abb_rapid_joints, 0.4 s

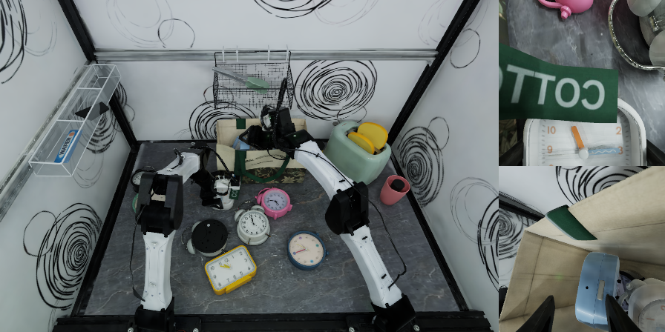R joints 26 151 151 -34 -23 42, 578 71 187, 50 70 -51, 20 -66 -72, 51. L joints -8 132 102 -56 26 86, 438 167 28, 0 -44 -90, -100 8 -3, 91. Camera -126 74 886, 64 -1 -77, -1 -100 0
T_ROB_R: MoveAbsJ [26.5,151.5,151.5,-34.1,-23.2,41.6], vmax, fine, tool0;
T_ROB_R: g_MoveTo 51.2;
T_ROB_L: MoveAbsJ [-8.1,132.4,101.9,-56.3,25.6,85.8], vmax, fine, tool0;
T_ROB_L: g_MoveTo 90.6;

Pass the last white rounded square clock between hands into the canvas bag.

T_ROB_R: MoveAbsJ [24.2,148.7,145.3,-24.7,-33.5,53.9], vmax, fine, tool0;
T_ROB_R: g_MoveTo 52.5;
T_ROB_L: MoveAbsJ [-5.7,127.7,105.2,-67.1,26.0,88.6], vmax, fine, tool0;
T_ROB_L: g_MoveTo 75.1;
